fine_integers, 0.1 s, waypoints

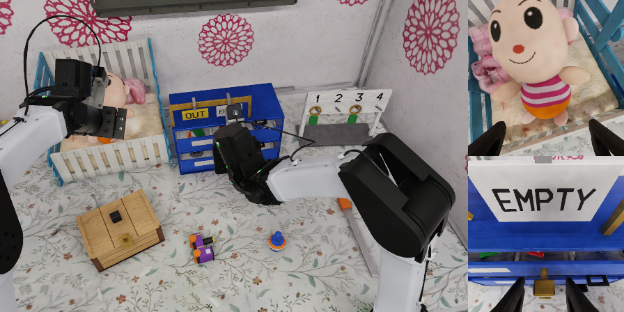R 453 -96 121, 90 0 -43, -1 -100 -1, 45. L 544 197 155, 68 -5 -73, -22 -97 -14, 91. Camera -119 2 745, 65 -12 -76, -18 -98 0
45301,-9643,12082,-26590,154,-16717,4526,54420,19716,15546,-28494,3965,-11312,9097

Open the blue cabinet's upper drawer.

45425,-9598,11859,-26601,259,-16753,4622,54424,19729,15587,-28523,3890,-11404,9138
